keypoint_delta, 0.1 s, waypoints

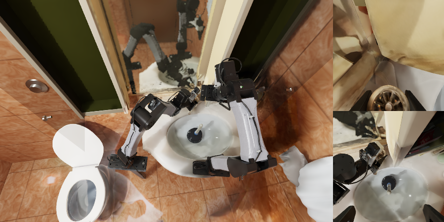R 229 609 400, 3 88 48, 100 1 -9, 92. L 207 870 540, 72 47 51, 58 0 -82, 45. Camera 931, 2 89 46, 100 -2 0

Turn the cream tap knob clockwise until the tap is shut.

R500500500 L489503510503498477530498468
